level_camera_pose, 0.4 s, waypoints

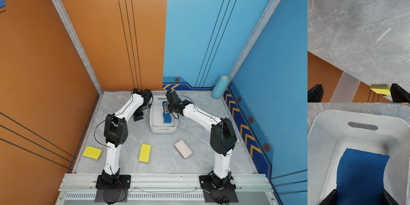R 93 741 562, -22 77 60, 97 9 24, 55. L -160 744 507, -47 87 14, 41 35 -84, 94. Camera 881, -1 77 64, 100 1 0
R523685391478577560597509524055 L460686377453587514541535416094

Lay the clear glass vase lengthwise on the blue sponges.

R513681389466570563592512537036 L446686371432572509516527405094
